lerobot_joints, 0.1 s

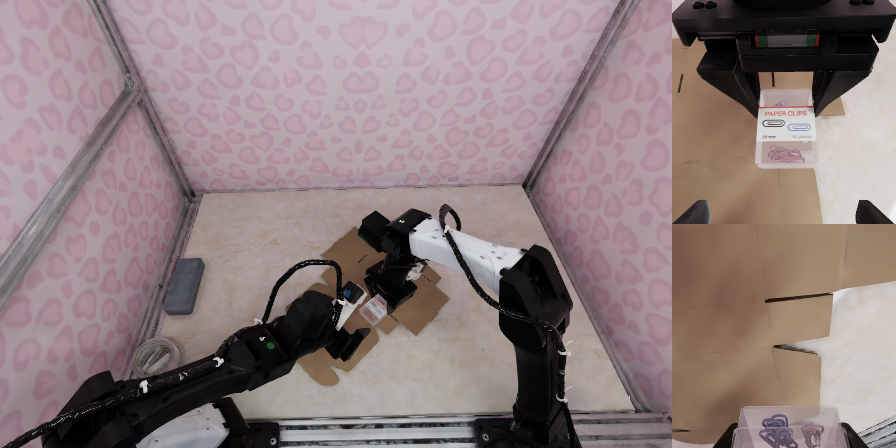R joints 40 115 95 -71 -12 91, 269 -30 99, -14 15 -98, -78 -63 2, 50. L joints -51 61 29 -2 -1 0, 209 45 141, 52 -63 -58, -77 -63 0, 79. Camera -131 72 866, 64 1 -76, -1 -100 -2
{"right_j1.pos": 40.1, "right_j2.pos": 115.0, "right_j3.pos": 95.4, "right_j4.pos": -70.5, "right_j5.pos": -11.5, "right_j6.pos": 91.5, "right_grip.pos": 53, "left_j1.pos": -51.3, "left_j2.pos": 61.0, "left_j3.pos": 29.0, "left_j4.pos": -2.4, "left_j5.pos": -0.7, "left_j6.pos": 0.3, "left_grip.pos": 84}

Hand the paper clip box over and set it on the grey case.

{"right_j1.pos": 40.1, "right_j2.pos": 115.0, "right_j3.pos": 95.4, "right_j4.pos": -70.5, "right_j5.pos": -11.5, "right_j6.pos": 91.5, "right_grip.pos": 9, "left_j1.pos": -51.6, "left_j2.pos": 69.2, "left_j3.pos": 29.4, "left_j4.pos": 6.6, "left_j5.pos": -1.0, "left_j6.pos": 0.3, "left_grip.pos": 83}
